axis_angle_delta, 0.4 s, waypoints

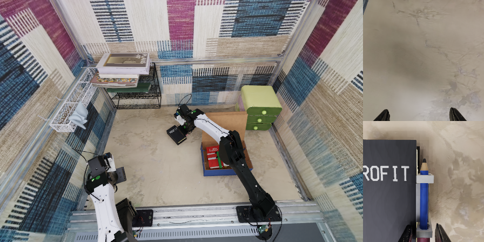R 473 32 50, 27 21 -94, 61 -79 0, 27. L 178 388 104, 43 14 -89, 30 -95 0, 61. Camera -109 46 883, 63 0 -78, -3 -100 -3

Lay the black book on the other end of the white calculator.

right position: 0.0 0.0 0.0; rotation: 0.94 -0.32 -0.14 0.1; gripper: 0.0
left position: 0.0 0.0 0.0; gripper: 6.0
